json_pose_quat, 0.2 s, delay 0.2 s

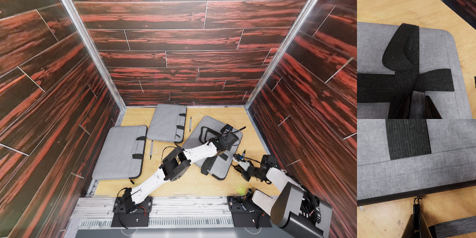R 181 -308 17, 42 41 -81, 72 -70 2, 8. L 350 -261 72, 59 -47 -65, -56 -82 9, 19. Camera -46 59 801, 63 0 -78, -1 -100 -1
{"right": {"position": [0.181, -0.308, 0.017], "rotation": [0.113, -0.875, -0.372, -0.289], "gripper": 0.008}, "left": {"position": [0.350, -0.261, 0.072], "rotation": [0.161, 0.874, -0.250, 0.385], "gripper": 0.019}}

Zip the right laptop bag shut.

{"right": {"position": [0.158, -0.285, 0.017], "rotation": [0.095, -0.891, -0.379, -0.230], "gripper": 0.000}, "left": {"position": [0.362, -0.253, 0.063], "rotation": [0.160, 0.882, -0.222, 0.384], "gripper": 0.000}}
